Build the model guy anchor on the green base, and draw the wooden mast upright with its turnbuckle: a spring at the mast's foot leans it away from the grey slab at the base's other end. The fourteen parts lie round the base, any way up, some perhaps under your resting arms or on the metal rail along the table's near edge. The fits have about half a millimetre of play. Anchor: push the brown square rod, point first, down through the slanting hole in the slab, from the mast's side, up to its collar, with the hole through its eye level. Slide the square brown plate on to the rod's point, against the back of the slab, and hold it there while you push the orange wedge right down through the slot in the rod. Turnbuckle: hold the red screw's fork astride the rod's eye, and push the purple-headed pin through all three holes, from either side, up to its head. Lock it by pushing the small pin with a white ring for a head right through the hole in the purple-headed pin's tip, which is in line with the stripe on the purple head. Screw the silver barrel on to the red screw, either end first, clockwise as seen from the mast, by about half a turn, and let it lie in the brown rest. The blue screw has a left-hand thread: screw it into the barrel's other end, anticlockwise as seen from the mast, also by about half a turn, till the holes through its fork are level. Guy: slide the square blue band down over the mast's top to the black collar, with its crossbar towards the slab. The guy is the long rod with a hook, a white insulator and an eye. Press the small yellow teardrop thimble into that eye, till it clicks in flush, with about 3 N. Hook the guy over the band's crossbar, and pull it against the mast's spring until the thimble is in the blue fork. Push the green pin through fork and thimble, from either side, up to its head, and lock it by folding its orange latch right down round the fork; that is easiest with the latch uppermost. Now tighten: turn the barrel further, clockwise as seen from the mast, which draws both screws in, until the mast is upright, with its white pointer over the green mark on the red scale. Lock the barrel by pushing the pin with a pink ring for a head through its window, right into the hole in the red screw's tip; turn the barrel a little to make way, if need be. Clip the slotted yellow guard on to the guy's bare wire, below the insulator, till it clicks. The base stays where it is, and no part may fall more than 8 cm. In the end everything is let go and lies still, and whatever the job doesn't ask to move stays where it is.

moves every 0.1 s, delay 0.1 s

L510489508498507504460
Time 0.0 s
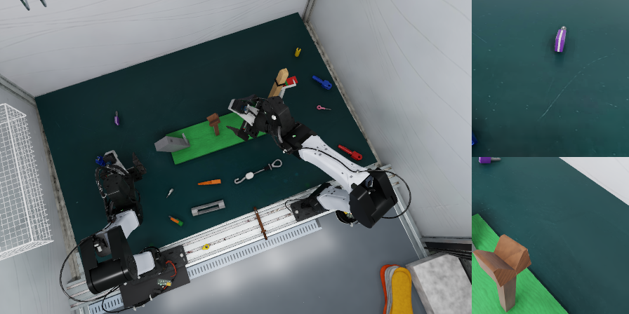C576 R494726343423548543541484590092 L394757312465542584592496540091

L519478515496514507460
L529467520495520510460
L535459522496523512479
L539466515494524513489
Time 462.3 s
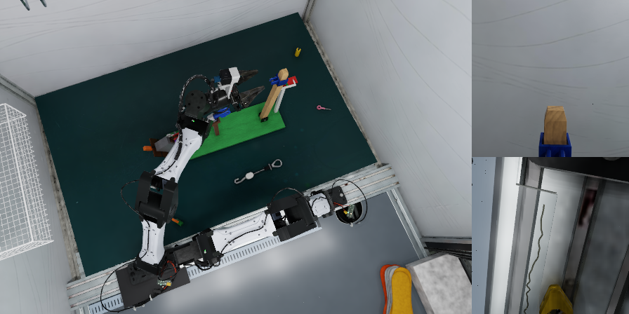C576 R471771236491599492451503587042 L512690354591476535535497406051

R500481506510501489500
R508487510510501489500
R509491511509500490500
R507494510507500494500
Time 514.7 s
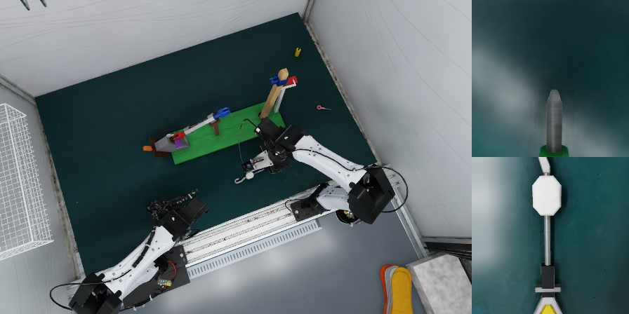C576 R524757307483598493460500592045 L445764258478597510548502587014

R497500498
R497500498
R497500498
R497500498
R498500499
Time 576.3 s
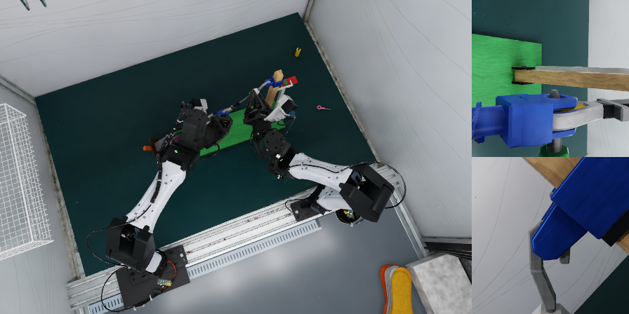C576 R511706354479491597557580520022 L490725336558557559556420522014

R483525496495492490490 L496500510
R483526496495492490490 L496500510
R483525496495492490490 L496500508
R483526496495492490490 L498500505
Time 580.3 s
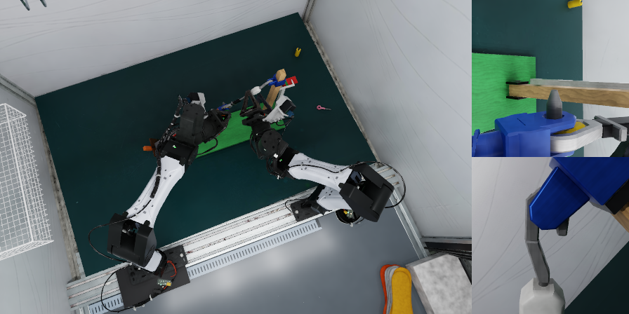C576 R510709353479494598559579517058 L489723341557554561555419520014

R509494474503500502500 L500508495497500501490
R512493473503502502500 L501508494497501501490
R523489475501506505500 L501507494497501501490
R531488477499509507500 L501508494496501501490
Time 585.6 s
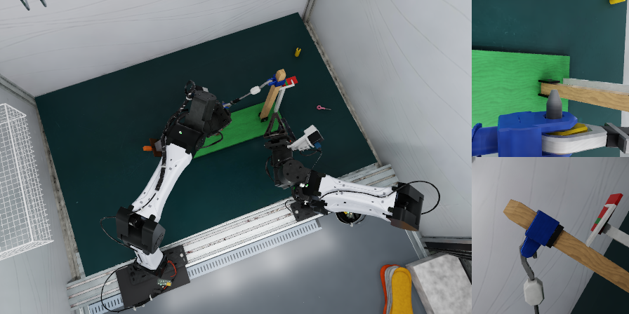C576 R529703332493496600547588507058 L489722342541574553572438530014

L502506491492504521490
L502505491491504521490
L502505491492503521490
L502504491492503521490
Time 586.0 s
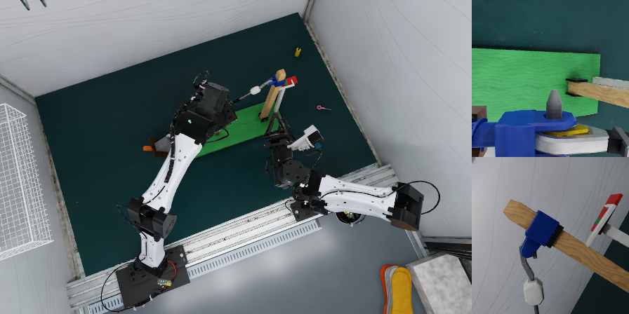C576 R529703332493496600547588507058 L489722342526585546584457534014

L502504491494503516490
L502504491496503510490
L503504492498503505490
L506503491498503502490
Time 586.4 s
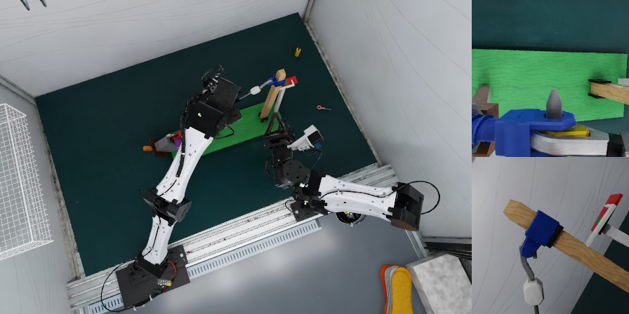C576 R529703332493496600547588507058 L489722342513590542589470535014

L506503491498503502537
L506503491498503501537
L506504491498503501527
L507504490497503501500
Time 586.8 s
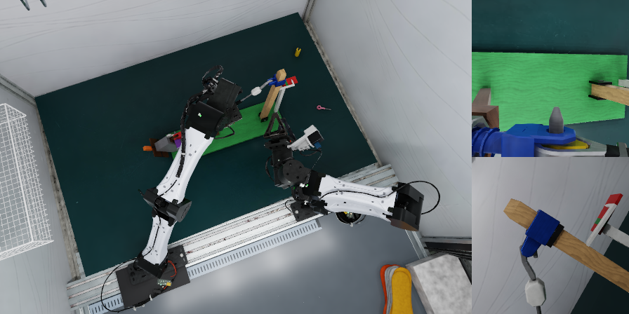C576 R529703332493496600547588507058 L489722342513590543589471534049

L507502489497503501500
L507499489498502500500
L507501489497502500500
L507502488497503500500
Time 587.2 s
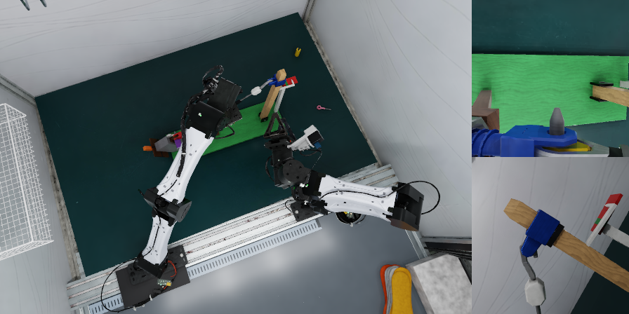C576 R529703332493496600547588507058 L489722342512589543590471534050

L507502488497503500500
L507503488496503500500
L507500488497502500500
L507500488497502500500
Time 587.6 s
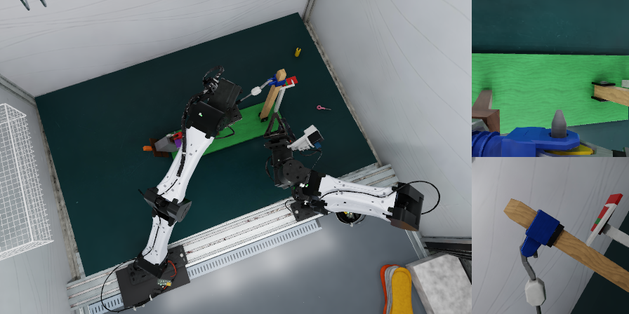C576 R529703332493496600547588507058 L489723342512590543590472534050

L507500488497502500500
L507500488497502500500
L507500488497502500500
L507500489497502500500
L507500488497502500500
L505501490497502500500
L505503491497502500500
L504503491497502500500
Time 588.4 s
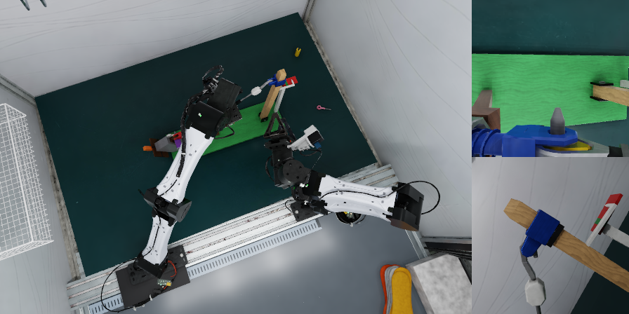C576 R529703332493496600547588507058 L489722342512589543590472534050

L504503491497502500500
L505503490497502500500
L505503490497502500500
L505503490497502500500
L505501491497502500500
L505501491497502500500
L505500491497502500500
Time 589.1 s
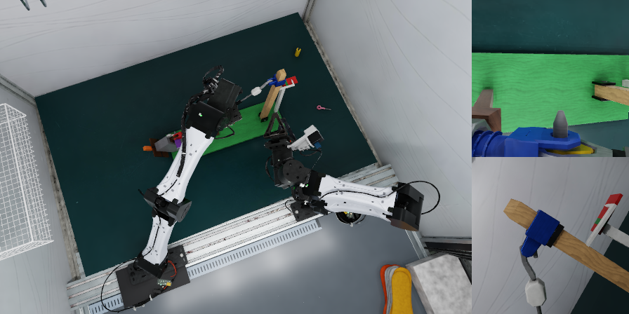C576 R529703332493496600547588507058 L488722342512590543590472534050

L505504491497502500500
L505507491496502500500
L505508490496502501500
L505505491497502500500
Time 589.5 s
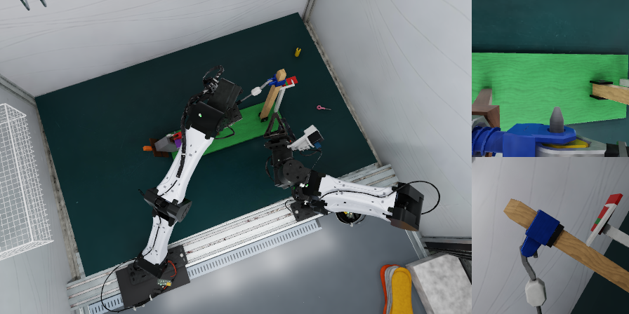C576 R529703332493496600547588507058 L489722342512590543590472533050

L505504491497502500500
L504503491497502500500
L505499491
L505499491
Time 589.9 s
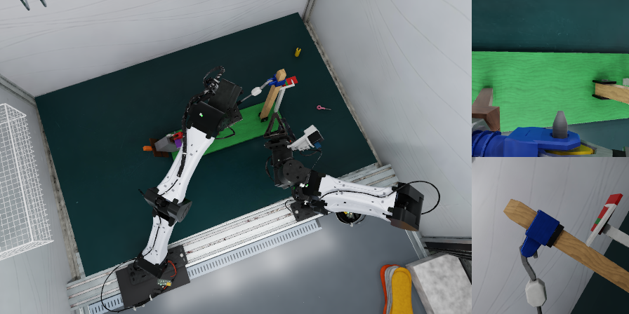C576 R529703332493496600547588507058 L489723342512590542590472534050

L499483494504500501500
L493466496511497502500
L493458493516494503500
L494452487519490503500
L504455484522487499500
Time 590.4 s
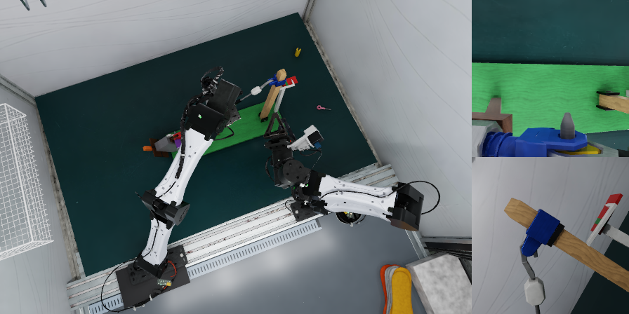C576 R529703332493496600547588507058 L486720342506587548590474535050

L514463485522486495500
L514477490516489494500
L513487495516487492500
L510495496515487490500
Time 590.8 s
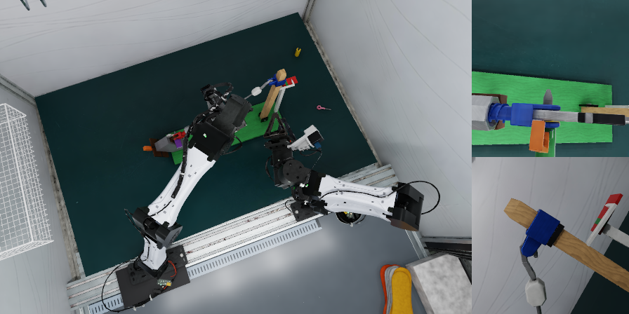C576 R529703332493496600547588507058 L490712337501577564587467538050

L505496494512489491500
L503488497512491491500
L502483498513493491500
L498488496511493492500
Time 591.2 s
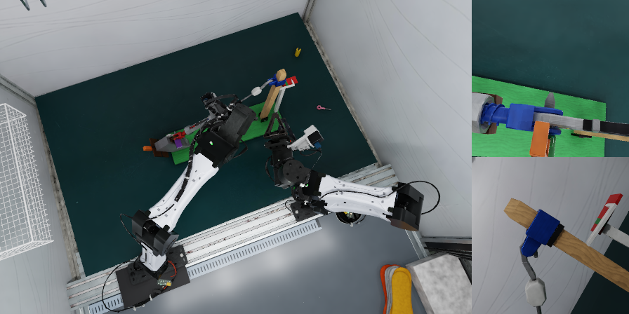C576 R529703332493496600547588507058 L490715338496571571581460544050

L498491494509494493500
L499492494509495493500
L500493494508496493500
L501491493506497494500
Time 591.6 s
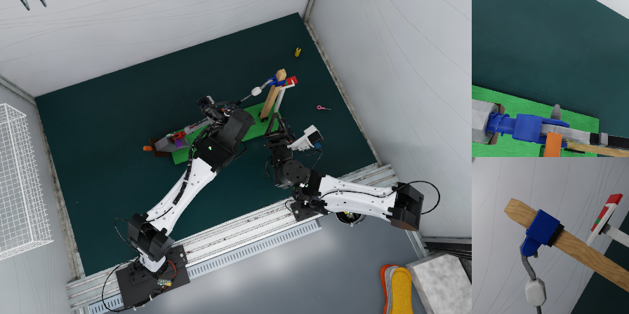C576 R529703332493496600547588507058 L488717338494565575576454546050

L503488493505499495500
L503487492504500496500
L503490490502501497500
L503491489
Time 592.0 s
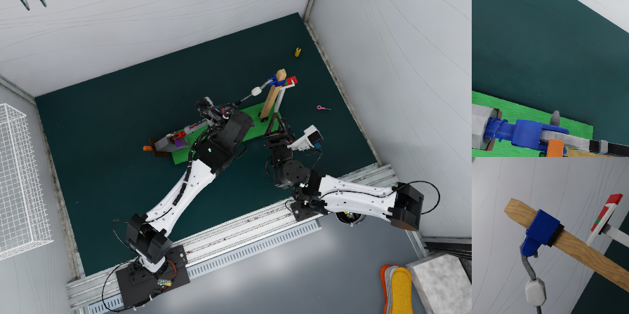C576 R529703332493496600547588507058 L488716339494562578574450546050

L503491489
L502492489
L502492489
L503492489
L502492489
L502492489
L502492489
L502492489
L502492489
L503493490
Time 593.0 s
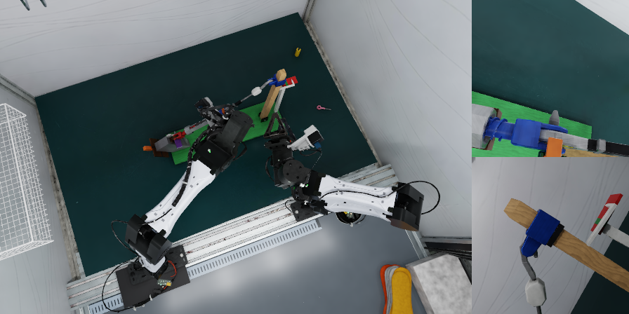C576 R529703332493496600547588507058 L488716338494562578573449545050

L503496493
L501502496
L500506498
L500506499
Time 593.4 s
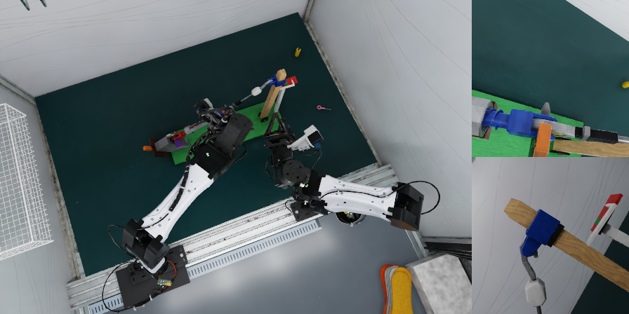C576 R529703332493496600547588507058 L488713336496561579573447544050

L500505499
L500504499
L500504499
L500504499
L500504499
L500504499
L500504499
L500504499
L500504499
L500504499
L499505498498505503500
L499505497498510506500
L498504496499514508500
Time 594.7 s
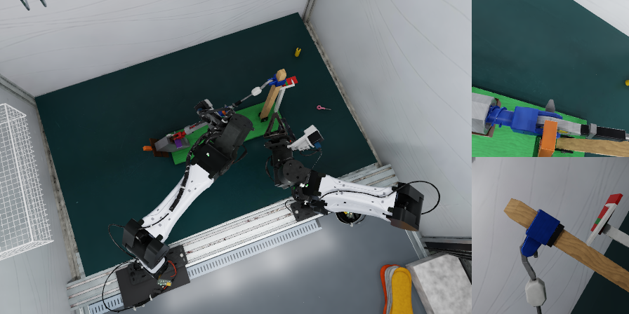C576 R529703332493496600547588507058 L488715336496562578574449544050

L498498497500516508500
L498491500502512505500
L500488504503508503500
L502490504504505501500
